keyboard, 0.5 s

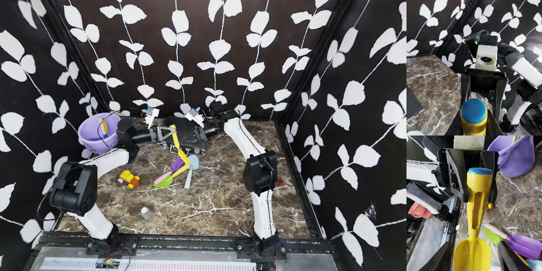R -65 616 494, -93 31 -21, 2 60 80, 56. L -123 589 521, 98 -5 21, 13 -65 -75, 24. Camera 875, 1 77 64, 100 -2 0

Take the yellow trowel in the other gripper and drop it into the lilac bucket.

R> a33 f69 s13 i24 q16 l12 x1 L> a124 r44 w36 k1 q29 j9 x24
